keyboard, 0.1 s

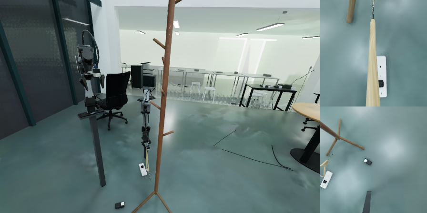R -396 239 837, 32 89 -33, -70 -1 -71, 93. L -95 998 1174, 11 97 -24, -95 3 -32, 12. Camera 1417, 2 38 92, 100 -5 0

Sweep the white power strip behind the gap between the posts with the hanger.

L> a8 w1 x12
